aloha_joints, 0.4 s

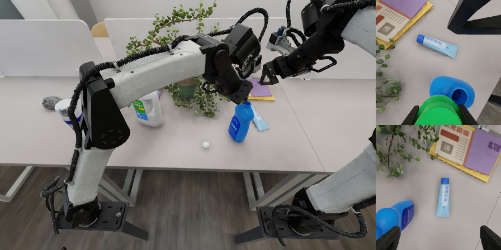R joints 2 93 97 -65 -8 -21, 388 -274 241, 46 16 -88, 41 -91 5, 94. L joints -54 126 127 -53 1 -5, 330 -154 204, 34 -52 -79, -78 -62 7, 44. Camera -86 2 548, 64 3 -77, 3 -100 -1
[-0.943, 2.202, 2.223, -0.923, 0.025, -0.082, 0.47, 0.026, 1.627, 1.685, -1.140, -0.147, -0.370, 1.00]

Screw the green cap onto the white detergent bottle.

[-0.851, 2.005, 2.131, -1.090, -0.237, -0.546, 0.40, 0.216, 1.548, 1.483, -0.608, -0.199, -0.261, 1.00]
